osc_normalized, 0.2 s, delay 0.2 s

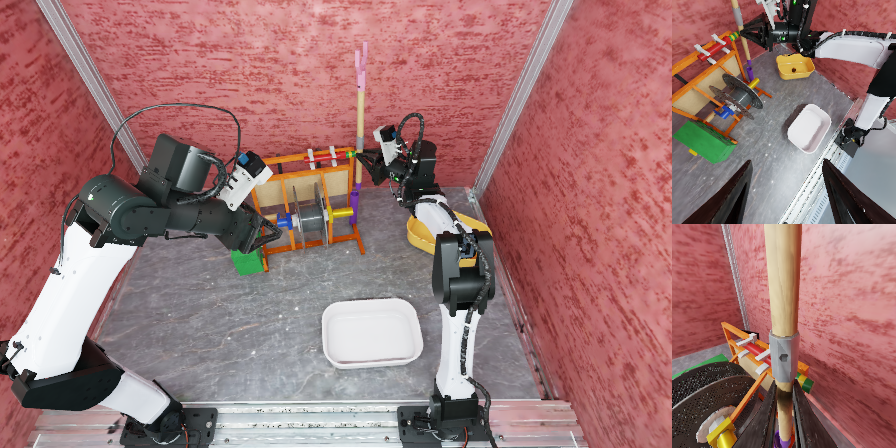R 594 -139 291, 62 78 -3, 78 -62 0, 16. L 255 65 410, 39 -61 -69, -72 -67 18, 70. Camera -131 -60 883, 63 -1 -77, -1 -100 0

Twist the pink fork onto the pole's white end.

[0.000, 0.000, 0.000, 0.000, 0.000, 0.000, 1.00, 0.000, 0.000, 0.000, 0.000, 0.000, 0.000, -0.51]
